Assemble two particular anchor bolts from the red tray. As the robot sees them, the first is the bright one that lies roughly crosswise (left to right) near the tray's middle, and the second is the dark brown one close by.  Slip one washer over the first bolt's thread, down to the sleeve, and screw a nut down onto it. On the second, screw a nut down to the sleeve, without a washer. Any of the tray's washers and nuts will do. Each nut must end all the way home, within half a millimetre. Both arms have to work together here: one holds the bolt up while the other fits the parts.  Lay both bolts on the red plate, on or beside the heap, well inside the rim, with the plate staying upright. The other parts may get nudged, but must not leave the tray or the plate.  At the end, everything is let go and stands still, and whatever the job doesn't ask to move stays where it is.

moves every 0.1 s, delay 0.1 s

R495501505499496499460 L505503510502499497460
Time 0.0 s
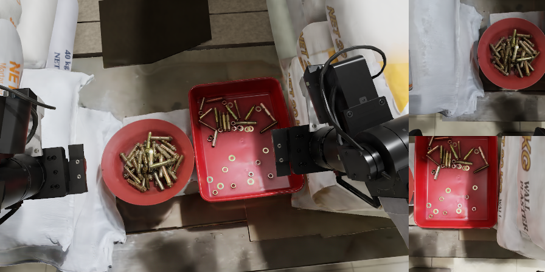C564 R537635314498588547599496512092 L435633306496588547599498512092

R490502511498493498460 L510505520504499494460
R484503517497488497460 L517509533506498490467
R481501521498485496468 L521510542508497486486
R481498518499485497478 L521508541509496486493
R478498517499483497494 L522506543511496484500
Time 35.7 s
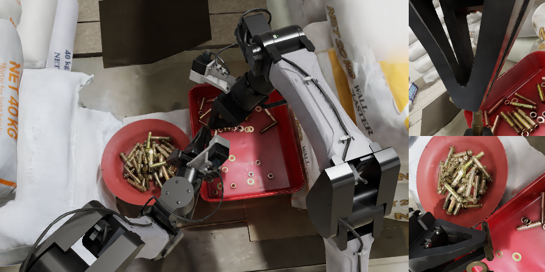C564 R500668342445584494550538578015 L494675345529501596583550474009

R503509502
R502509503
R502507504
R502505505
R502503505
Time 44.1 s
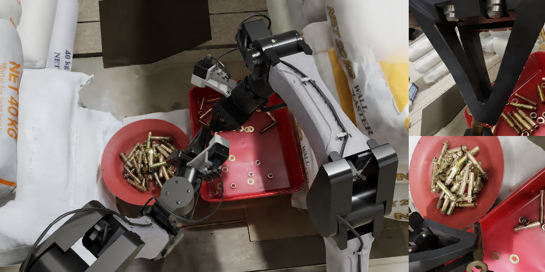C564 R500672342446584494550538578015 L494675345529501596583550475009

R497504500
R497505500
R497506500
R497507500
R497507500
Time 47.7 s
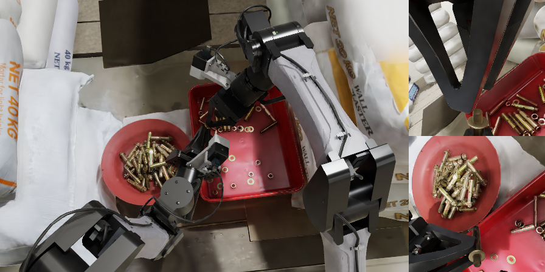C564 R500668345445584495551537578036 L494674345528500596583550475009

R526493492500505496500
R523500488498509492500
R521503489498513488500
R520503494500517486500
R519504498501519485500
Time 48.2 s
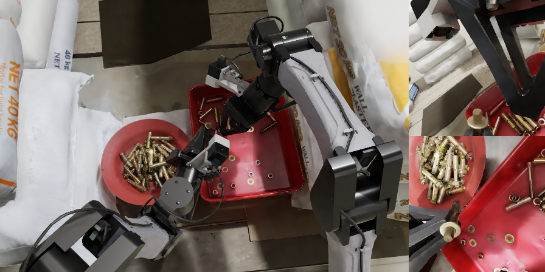C564 R508674342451587491559541569036 L494674345528500596583550475009

R520506499502521484500
R519507500503521484500
R519507499504522483500
R518505500505522483500
R520504500506522483500
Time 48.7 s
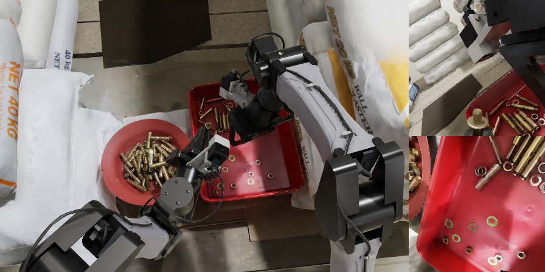C564 R514684339467594494580531550036 L494674345528500596583550475009

R521504501507523483500
R522504500508523483500
R522503500509523483500
R521504501510522485500
R520503502511520486500
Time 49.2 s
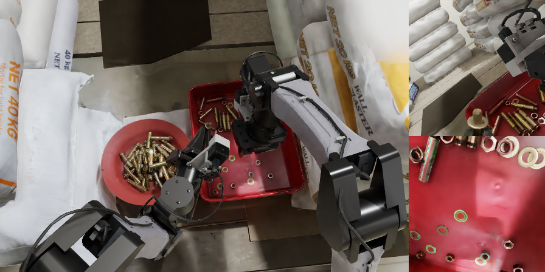C564 R520693335486599496595515527036 L494675346528501596583550475009

R515497505511515490500
R512496507511511492500
R509494509511508494500
R508495506510506494500
R507494506509505495500
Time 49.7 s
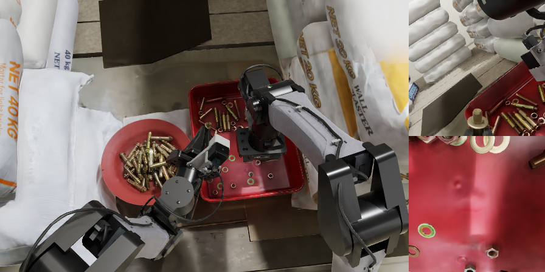C564 R524700334497600500599503511036 L494675346528501596583550475009

R506490506509503496500
R506491506508502497500
R505492505508501497500
R505494504507501497500
R506495504507501497500
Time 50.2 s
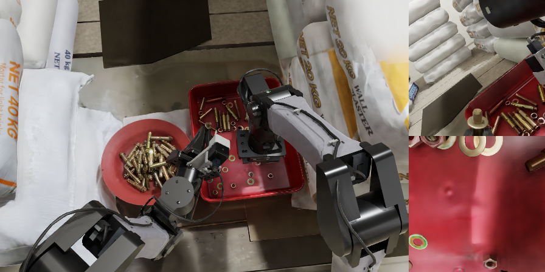C564 R525703334498600502600501507036 L494675345528501596583550475009

R505493505507501497500
R505492504507501497500
R505490504506501497500
R505490504506501496500
R506489504506500496500
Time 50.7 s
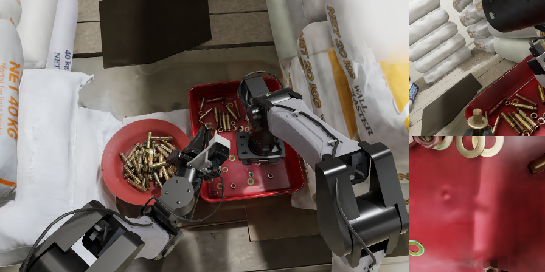C564 R525704334498600503600502507036 L494675345528501596583550475009

R506489504506500496500
R504489503505500497500
R502489503504500499500
R501492502503500500500
R501497501
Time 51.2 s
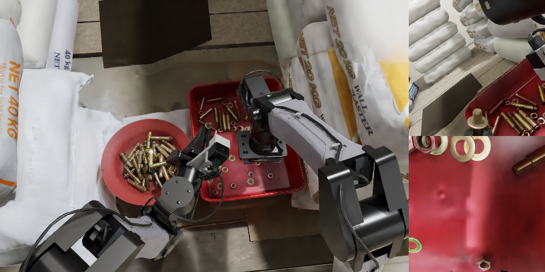C564 R526702335501600507600498507036 L494675345528501596583550475009

hold
hold
hold
R502504499499496499490
R503507500498491499490
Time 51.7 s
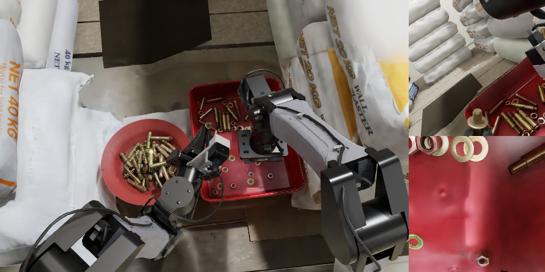C564 R526701335501600508600498507034 L494675345528501596583550475009

R503510499497492499495
R503513498496493499500
R502514497496495499500
R502517497495496498500
R502519496494497498500
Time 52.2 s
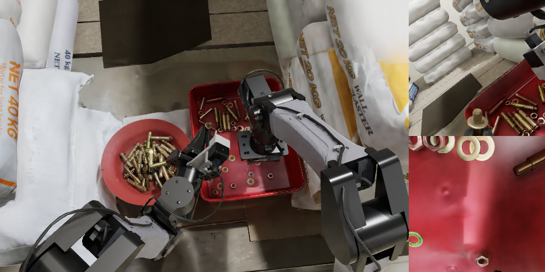C564 R526701335501600508599498512027 L494675345528501596583550475009

R503521495494497498500
R503521495494497498500
R503518496494497498500
R503517497495497498500
R502516497495497499500
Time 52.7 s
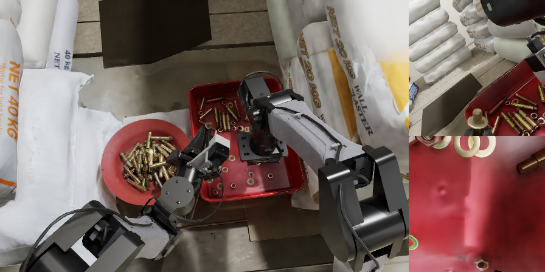C564 R527703334502600506599497512027 L494675345528501596583550475009

R502515498496497499500
R502515498496497499500
R501513498496498499500
R500507499
hold
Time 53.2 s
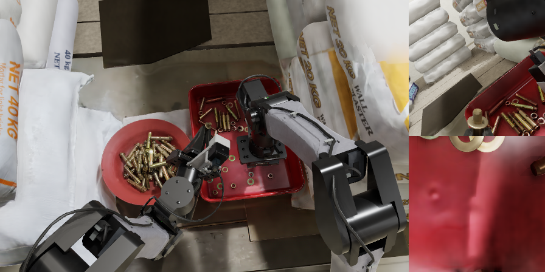C564 R527706334503600503599496514027 L494675345528501596583550475009

hold
R500501500499500500474
R500501500499500500474
R499501500499500501490
R498501500499500501490
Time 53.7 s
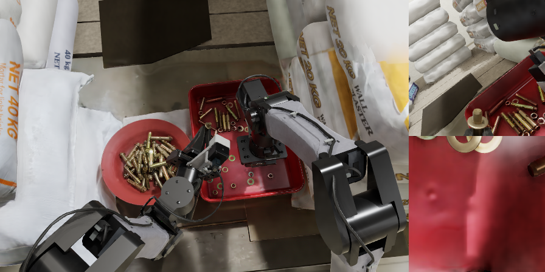C564 R527706334504600504599496515011 L494675345528501596583550475009

R498501500499500501490
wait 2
R499494499502500501490
R499486499504500502490
R499478500503499502490
R498470501502498502490
R496460501501493503490
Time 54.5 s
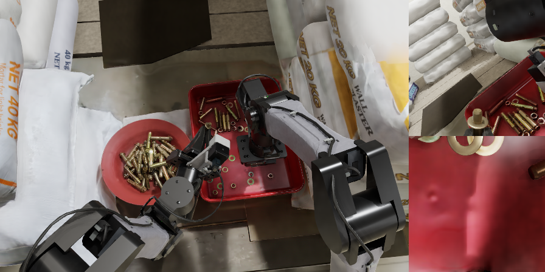C564 R527706334504600503599496515011 L494675345528501596583550475009

R494453502501490505490
R492454500501484506490
R492458496501480508490
R491460496503477509490
R490461497504475510490
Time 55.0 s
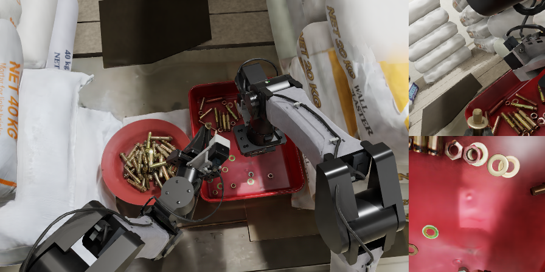C564 R524697338498600504595501531011 L494675345528501596583550475009

R490458499506474510490
R489454501508474511490
R489453501509474511490
R489452500510474511490
R489452499511473511490
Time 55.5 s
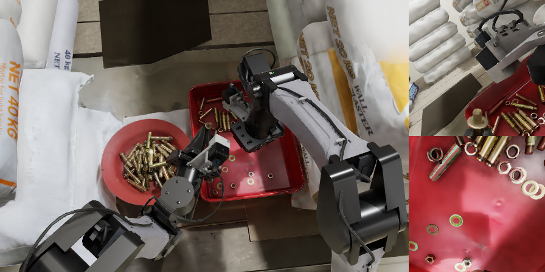C564 R521691340487599504581508558011 L494675345528501596583550475009

R489452498512473511490
R489451498512473511490
R489450498513474511490
R488451498513474511490
R488452497512474511490
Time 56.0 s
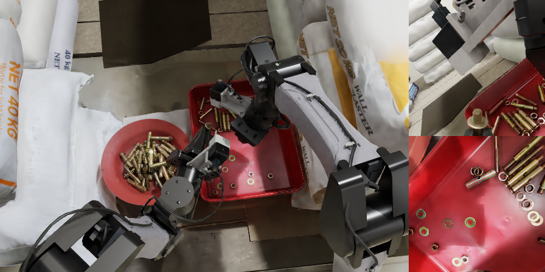C564 R517684342475597507557509581011 L494675345528501596583550475009

R487454497512473510490
R486456497511473510490
R485463495510473510490
R483468495508472510490
R483475494506472510490
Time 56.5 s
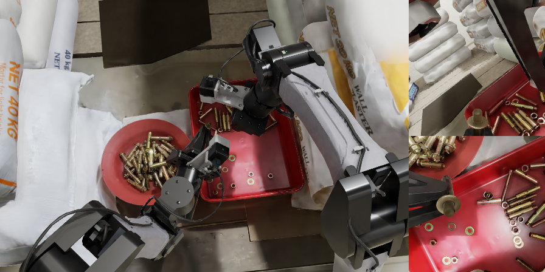C564 R512674345464593509528502596011 L494675345528501596583550475009

R482479494505472510490
R482483492504472509490
R482483491505473510490
R482481491506473510490
R483480490506473511490
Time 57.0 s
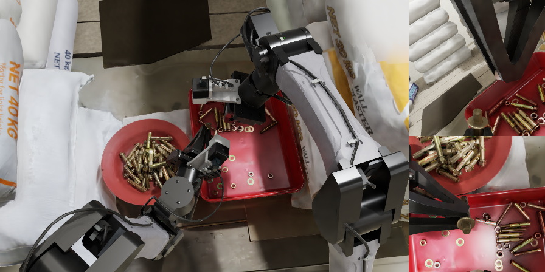C564 R506670348454589504496494600011 L494675345528501596583550475009

R483482491506474511490
R484485490505475511490
R486490489502480509490
R488494489500484508490
R490494488499488506490
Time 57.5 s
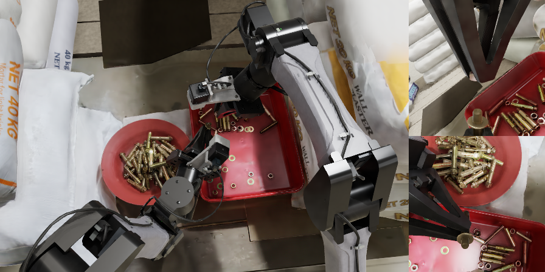C564 R502668350446584497470484594011 L494675345528501596583550475009

R492495488498492505490
R493495489497495504490
R493496489496496504490
R493496489496497504490
R494494489496498504490
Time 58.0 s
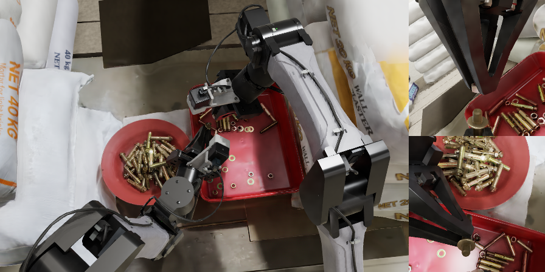C564 R501670350446584493463484591011 L494675345528501596583550475009

R494491489497499504490
R494490489497499504490
R495490489497499504490
R495490489497499504490
R496491490497499503490
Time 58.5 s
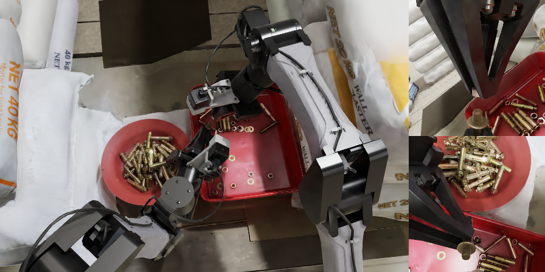C564 R500671350445583492462484591011 L494675345528501596583550475009

R497492491
R498493494
R499493496
R500494499
R501494500
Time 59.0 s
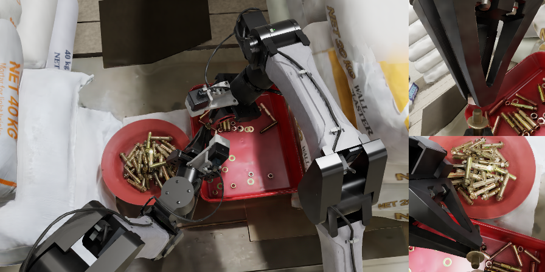C564 R499670347443581488462487592011 L494675345528501596583550475009

R501494501
R500495501
R500495501
R500495501
R500495501
R500496501
R500498501
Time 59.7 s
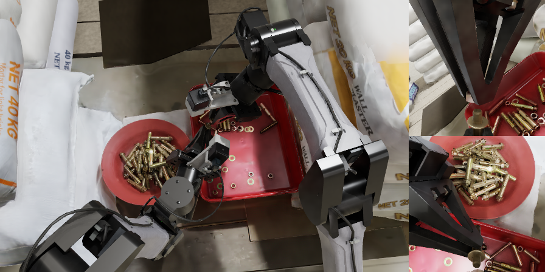C564 R499669347443581488462486591011 L494675345528501596583550475009

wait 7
R498501500
R496502498
R496503498
R498506499
R500507502
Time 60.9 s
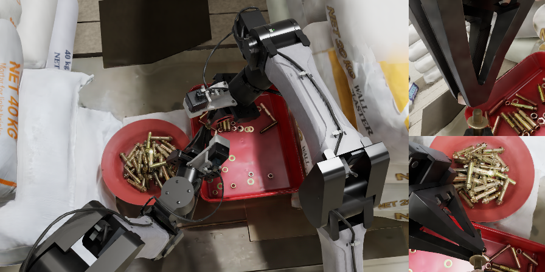C564 R498668346443581488461485591011 L494675345528501596583550475009

R501508503
R501507503
R501507503
R501507503
R501507502
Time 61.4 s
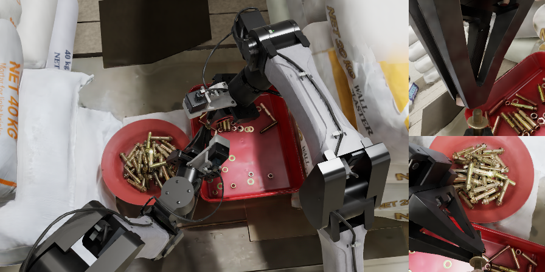C564 R498668346443581489461485591011 L494675345528501596583550475009

R501506502
R501505502
R501502502
R501502501
R501502500
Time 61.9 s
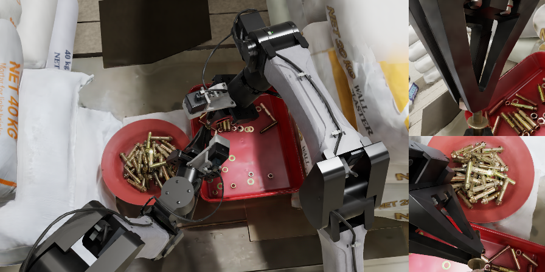C564 R498669346443581489461485591011 L494675345528501596583550475009

R501502500
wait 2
R502502500
R502504501
R502503500
hold
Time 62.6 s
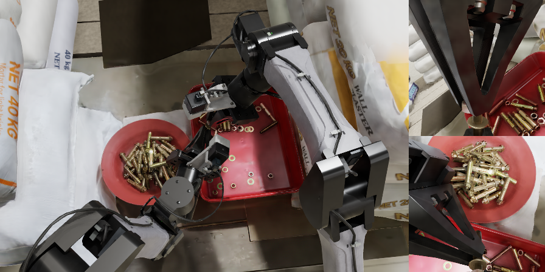C564 R498670346443581489462486591011 L494675345528501596583550475009

hold
hold
hold
R501500501
R502500502
R502500501
R501500501
R501500501
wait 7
R501502501
R501503501
R500504501499500499490
R500506501
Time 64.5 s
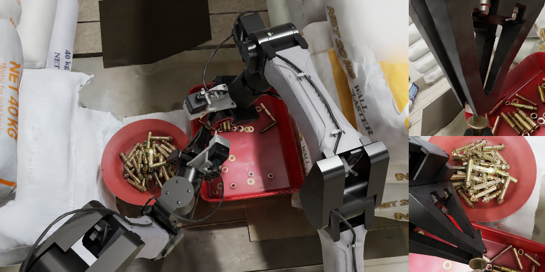C564 R498670346443581489461486591011 L494675345528501596583550475009

R499507501
R499509501497500499490
R499509501
R499509500
R499511499496500499490
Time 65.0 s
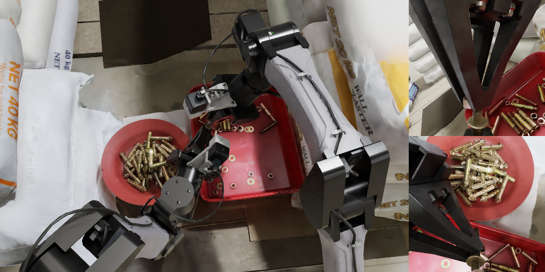C564 R498670347443582490462484591011 L494675345528501596583550475009

R499512498496500499490
R498512498496500499490
R497512498496500499490
R496511498496500499490
R495512498496500499490
R496511498496500499490
R497511498496500499490
R498510499497500499490
R499510499497500499490
R499510499497500499490
R499509499497501500490
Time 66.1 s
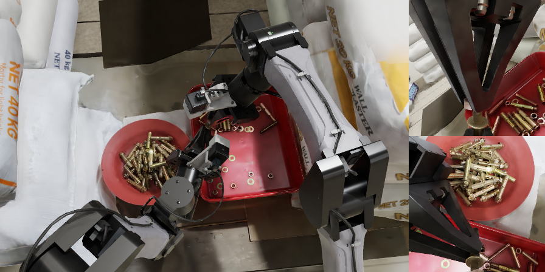C564 R498670347443582490462485591011 L494675345528501596583550475009

R499508499
R499507499
R498507499
R499507499
R499505499
R499503499
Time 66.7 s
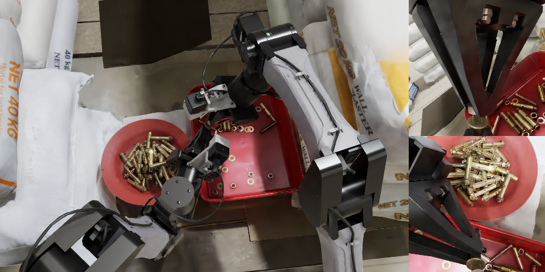C564 R498672347444582489461486591011 L494675345528501596583550475009

R499502499
L500498500
L500497500
L500497500
L500497500
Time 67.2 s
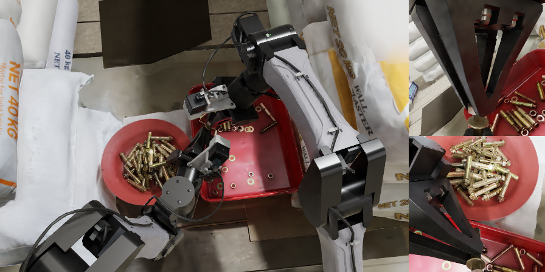C564 R498672347444582488462487592011 L494676345528502596583550474009

L500497500
L500497500
L500497500
L500497500
L500498500
L500498500
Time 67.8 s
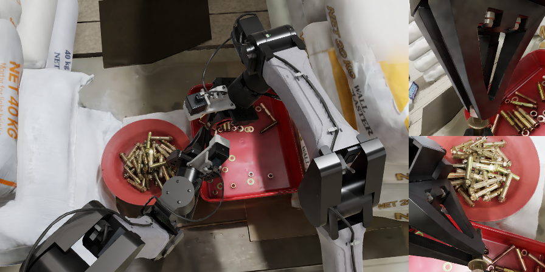C564 R498673346443582488462488592011 L494675346528502596583550475009

L500498500
L500498500
L500498500
L500498500
hold
L500498500
R499499500496506499490 L500498500
R499500500492513498490 L500498500
R499500499482528496490
R499500499474540494490
R499500498468549492490
R499500498466553492490
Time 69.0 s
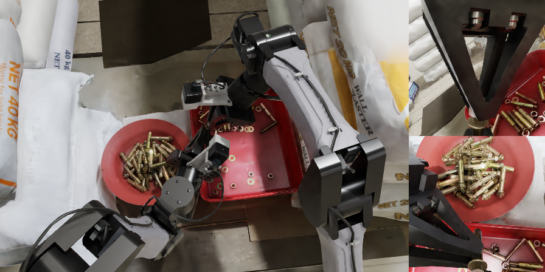C564 R498673346443582489488505599011 L494675346528502596583550475009

R499500498464555491490
R499500498463557491490
R499500498463557490490
R499500498463557490490
R499500498463557490490
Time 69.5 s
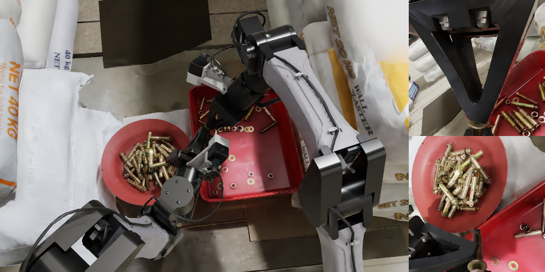C564 R498673344445583490552543574011 L494675346528501596583550475009

R499500498463557490490
R499500498463557489490
R498500499463557489490
R498500499463557489490
R498500499463557489490
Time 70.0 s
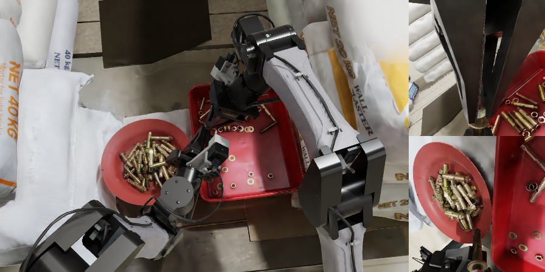C564 R497672342448585489585552501011 L494675346528501596583550475009

R498501499463557489490
R498501500463556489490
R498501500463556489490
R498501500463556489490
R498502500463557489490
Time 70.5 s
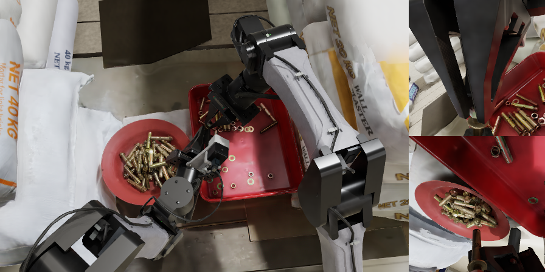C564 R496670342449585486568530434011 L494675346528501596583550475009

R498502501463557489490
R498503500473541491490
R498503500483525493490
R499503500492512495490
R499502500496506496490
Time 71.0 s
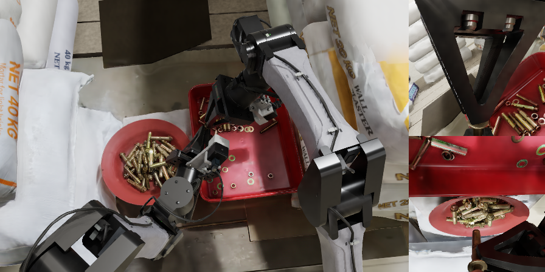C564 R495670343449584483519492402011 L494675346528501596583550475009

R499502500498503497490
R499502500499501497490
R499502500
R499502500
hold
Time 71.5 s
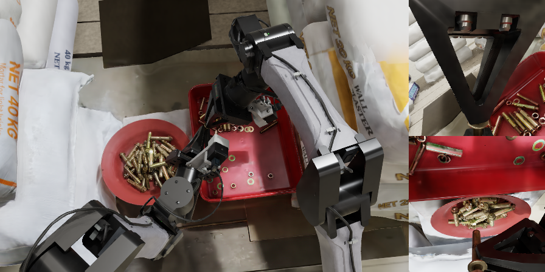C564 R494670343449585483514488402011 L494675346528501596583550475009

hold
hold
hold
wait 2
R502496500
R505492500
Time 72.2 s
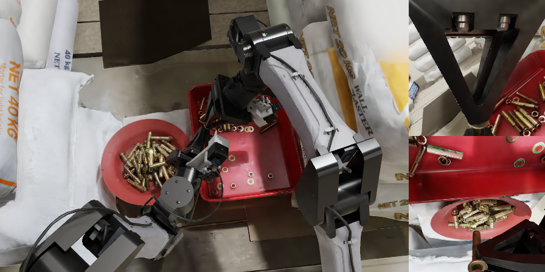C564 R494670343451585483514488402011 L494675346528502596583550475009

R506490500
R508488500
R507489500
R507491500
R506492500495509500490 L500503499
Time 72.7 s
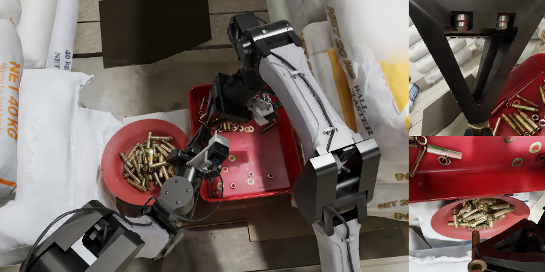C564 R495669343452586482514488402011 L494674346528500596583549475009

R506492500489519499490 L500503499
R506493500490518499490 L500503499
R506493500493513500490 L499503499
R506493500496508501490 L499503499
R506493500498505501490 L499503499
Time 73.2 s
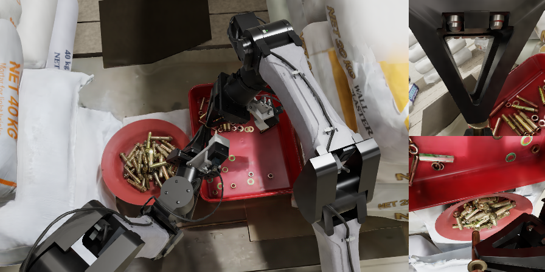C564 R495669344452586482502480402011 L494674346528500596583549475009

R506493500498504501490 L499503499
R506493500499503501490 L499503499
R504493499 L499503499
R503493499 L499503500
R502493499 L499503500
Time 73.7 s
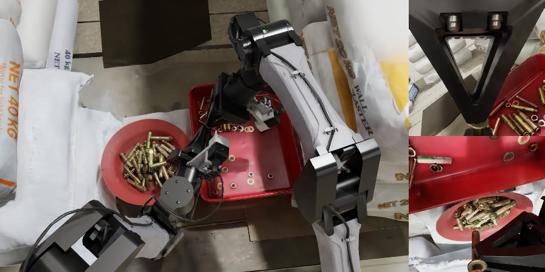C564 R495669344452586481500479402011 L495674346529500596583549475009

R502493499 L498503500
R501493500 L498502500
R500494500 L497502501
R500494500 L497503501
R500495499 L497502501
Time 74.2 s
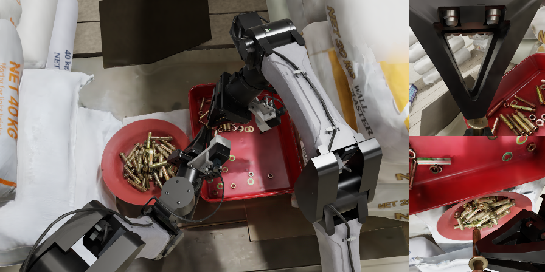C564 R495669344451585481499478403011 L495674345529501596583550474009

R500495499 L498500501
R500496499 L498500501
R500496499 L497500501
R500497499 L498500500
R500497499
R500497499
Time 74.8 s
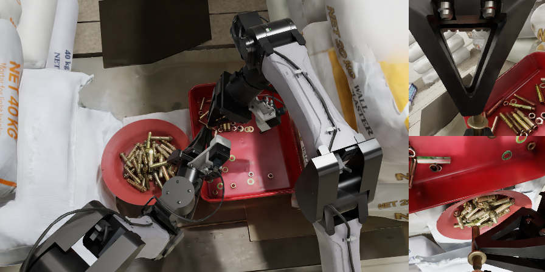C564 R495668344451585481499478402011 L495675345529501596583550474009

hold
hold
hold
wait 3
R500501500512480503490
R500501500525460506490
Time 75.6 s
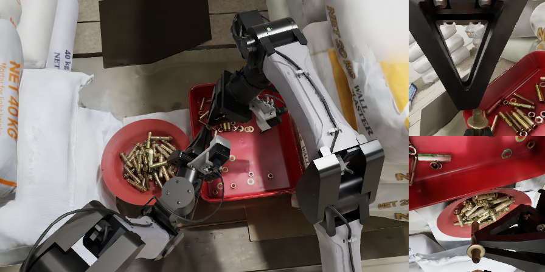C564 R495667344451585482500479402011 L495675345529502596583550474009

R500500500536444508490
R500500501541436509490
R507500502533452507490 L490497502
R515499503523470504490 L480496503
R520504505514487499490 L468494502
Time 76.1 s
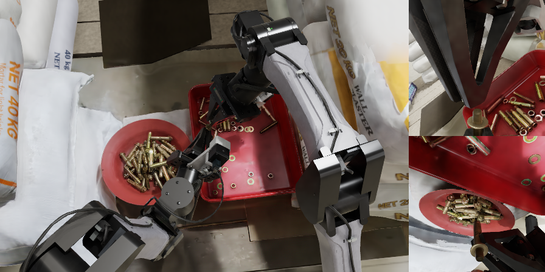C564 R497667342452586484554514417011 L494676345529503596582550474009

R523510509509496495490 L460489504
R516513511507499495490 L472488502503502498491
R513523514505503490490 L475487499503503498492
R512531516503507485490 L474488496503505498492
R510527516504507487490 L480491496502505498491
